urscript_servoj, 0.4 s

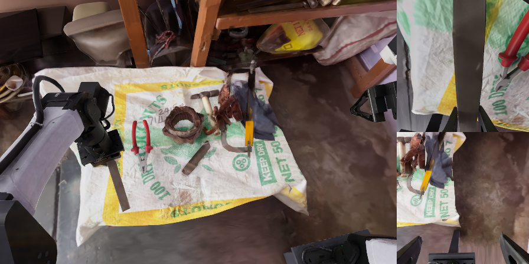R joints -13 77 99 -86 -5 -11, 270 -357 306, 45 -1 -89, -2 -100 0, 92. L joints -11 112 92 -71 -2 -25, 359 248 99, 0 4 -100, 25 -97 -4, 24. Camera 73 58 679, 49 -10 -87, -20 -98 0
servoj([-0.2331, 1.3509, 1.7212, -1.4938, -0.0870, -0.1853]) # right
rq_move(0) # right
servoj([-0.1925, 1.9474, 1.6018, -1.2423, -0.0284, -0.4390]) # left
rq_move(188) # left

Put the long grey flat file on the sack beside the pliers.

servoj([-0.0589, 2.0913, 1.7040, -1.2133, -0.0642, -0.0934]) # left
rq_move(255) # left
